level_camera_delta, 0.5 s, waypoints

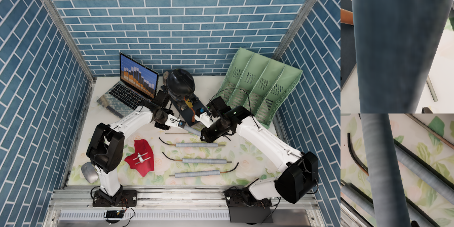R 143 769 329, -37 93 5, 77 27 58, 22. L -13 840 443, 39 91 18, -35 32 -88, 38. Camera 935, -1 86 51, 100 2 0

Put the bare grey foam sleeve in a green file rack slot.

R511502514503489507478 L491508477490502504514
